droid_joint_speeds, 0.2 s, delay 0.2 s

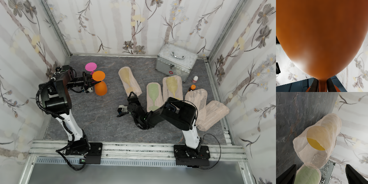R joints 63 115 47 44 49 -86, 312 33 76, 94 18 -30, 23 33 92, 78. L joints 17 108 71 -47 81 -94, 371 249 176, 29 -94 -16, 96 29 4, 14. Camera -190 9 951, 53 0 -85, 2 -100 1

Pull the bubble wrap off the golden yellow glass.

[0.01, 0.00, 0.00, 0.00, 0.01, 0.00, 0.18, 0.00, 0.02, 0.02, -0.04, -0.01, 0.03, 1.00]
